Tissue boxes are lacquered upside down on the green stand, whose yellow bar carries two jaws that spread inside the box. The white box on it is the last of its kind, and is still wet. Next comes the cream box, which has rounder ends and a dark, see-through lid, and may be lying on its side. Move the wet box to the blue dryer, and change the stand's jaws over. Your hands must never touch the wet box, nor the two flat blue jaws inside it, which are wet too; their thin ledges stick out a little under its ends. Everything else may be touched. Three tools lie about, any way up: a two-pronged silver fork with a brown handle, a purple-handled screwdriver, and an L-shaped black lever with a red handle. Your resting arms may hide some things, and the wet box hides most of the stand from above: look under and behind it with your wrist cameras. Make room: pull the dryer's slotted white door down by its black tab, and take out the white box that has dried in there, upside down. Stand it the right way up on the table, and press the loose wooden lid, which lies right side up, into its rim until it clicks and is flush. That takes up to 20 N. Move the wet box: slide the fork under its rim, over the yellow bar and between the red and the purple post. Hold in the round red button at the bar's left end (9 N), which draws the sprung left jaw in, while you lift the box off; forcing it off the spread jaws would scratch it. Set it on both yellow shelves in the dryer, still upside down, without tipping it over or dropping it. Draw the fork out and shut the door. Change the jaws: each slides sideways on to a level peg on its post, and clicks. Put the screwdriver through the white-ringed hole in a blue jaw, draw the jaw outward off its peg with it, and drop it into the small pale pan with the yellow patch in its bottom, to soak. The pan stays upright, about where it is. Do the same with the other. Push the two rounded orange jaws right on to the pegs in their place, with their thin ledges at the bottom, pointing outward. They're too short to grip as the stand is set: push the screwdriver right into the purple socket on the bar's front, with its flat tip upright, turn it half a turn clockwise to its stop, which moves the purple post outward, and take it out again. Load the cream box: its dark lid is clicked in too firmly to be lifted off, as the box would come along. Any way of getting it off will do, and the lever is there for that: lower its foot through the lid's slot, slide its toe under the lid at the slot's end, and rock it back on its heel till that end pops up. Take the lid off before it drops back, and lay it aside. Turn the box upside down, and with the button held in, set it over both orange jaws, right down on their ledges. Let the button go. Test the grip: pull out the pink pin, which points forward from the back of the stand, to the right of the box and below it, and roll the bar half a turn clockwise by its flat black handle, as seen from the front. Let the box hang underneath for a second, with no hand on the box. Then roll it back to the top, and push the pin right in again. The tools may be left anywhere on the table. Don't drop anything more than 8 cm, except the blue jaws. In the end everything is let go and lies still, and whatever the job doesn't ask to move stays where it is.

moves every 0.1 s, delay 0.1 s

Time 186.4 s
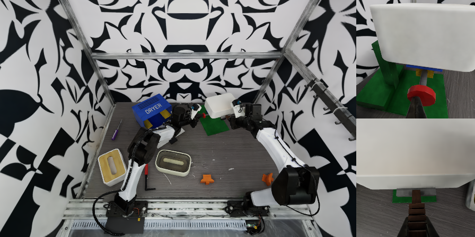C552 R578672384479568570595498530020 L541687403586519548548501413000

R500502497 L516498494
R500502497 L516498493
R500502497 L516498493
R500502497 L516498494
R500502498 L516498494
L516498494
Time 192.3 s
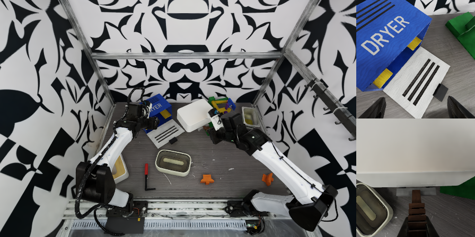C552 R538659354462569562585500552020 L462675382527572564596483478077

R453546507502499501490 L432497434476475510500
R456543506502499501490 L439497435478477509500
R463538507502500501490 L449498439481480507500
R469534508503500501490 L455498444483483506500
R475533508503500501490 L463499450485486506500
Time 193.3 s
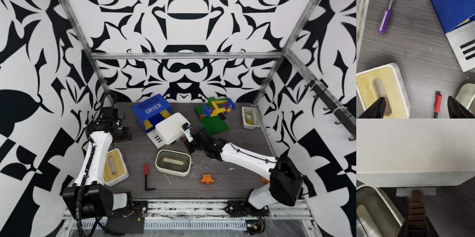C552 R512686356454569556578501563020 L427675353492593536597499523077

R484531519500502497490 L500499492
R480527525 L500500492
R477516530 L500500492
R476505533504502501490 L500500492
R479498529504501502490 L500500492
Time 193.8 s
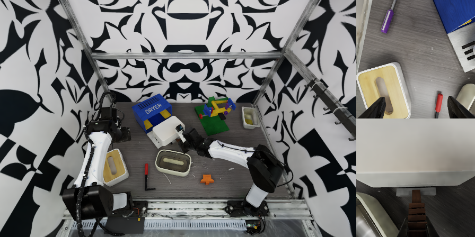C552 R504699363456573553578501563020 L426675353491593536597500525077

R482498527504501501490 L500500491
R491502518 L500500492
R497506510 L500499493
R502508504 L500500496
R503508504 L500502497
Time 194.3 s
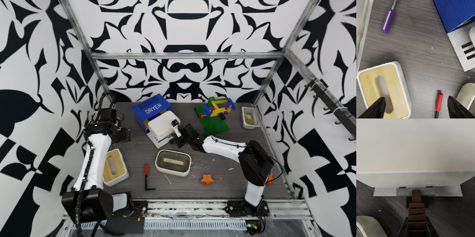C552 R498697370454569555577501563020 L426674351491592537597500525077

R503508504 L500503497
R503507504 L500502498
R502505503
R502501503
R501499502
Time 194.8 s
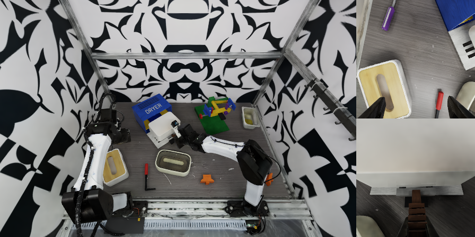C552 R498699370455571555578500563020 L426675351491593536597500525077

R501498502
R500498501
hold
hold
hold
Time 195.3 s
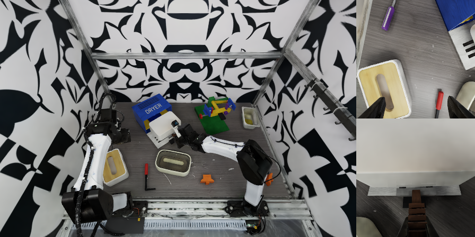C552 R499699371456570556578499562020 L426675350491593536597500525077

hold
R495499505
R491499511
R488500516499500501490
R488503516
R488505518497500499490
R486507518496499499490
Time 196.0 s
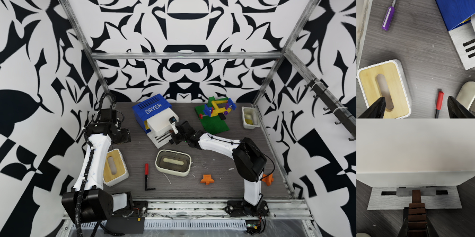C552 R494697377455568558579499561020 L426675350491593536597500525077

R482508521496499498490
R480508522496498498490
R479508522496498498490
R481509521496498498490
R484509518495498498490
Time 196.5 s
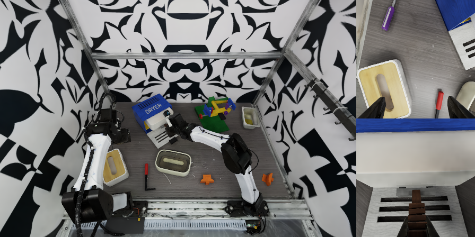C552 R486697388455567559579500561020 L426675350491593536597500525077

R486509515495498498490
R487509513495498497490
R487510512495498497490
R488511511495498497490
R490511510495498498490
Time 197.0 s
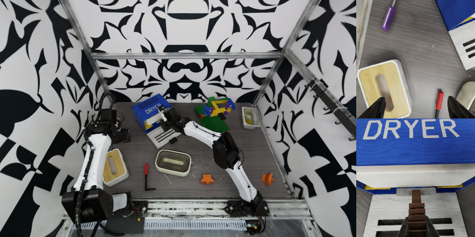C552 R478697398455567559579500561020 L426675350491593536597500525077

R495512503495498497490
R500511498495498497490
R501513497496498498490
R501513497497498499490
R501512497497498499490
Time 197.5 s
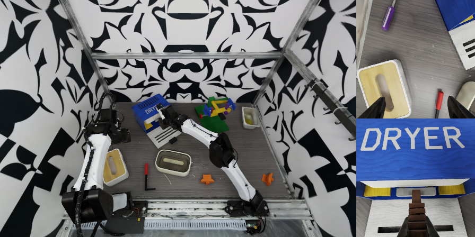C552 R476697401456568558579499561020 L426675350491593536597500525077

R500510497497498499490
R500510497497499499490
R501510497497499499490
R501508497
R501503498
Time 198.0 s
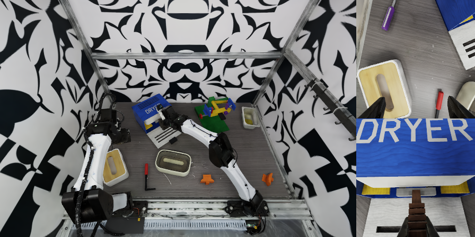C552 R476699401455570556578501562020 L426675351491593536597500525077

R501500498
R502500499
hold
hold
hold
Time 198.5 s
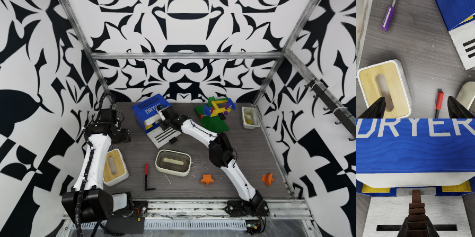C552 R476700400455571555578501562020 L426675351491593536597500525077

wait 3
R500502500
R500507500
R500510500
R499510501
R498509502
